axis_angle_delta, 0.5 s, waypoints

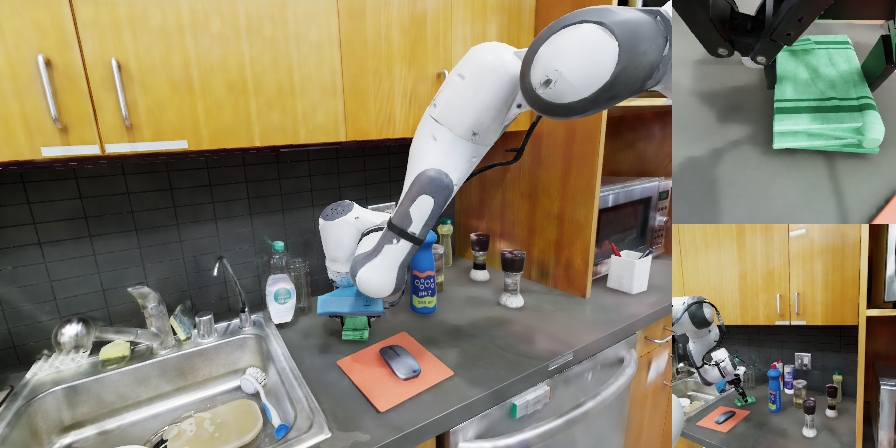R 657 257 21, 32 -22 -92, -54 -84 2, 62. Camera -21 575 441, 90 -38 -21, -40 -91 -8

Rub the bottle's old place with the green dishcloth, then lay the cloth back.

position: 0.7 0.2 -0.5; rotation: -0.14 -0.86 0.49 2.1; gripper: 2.2
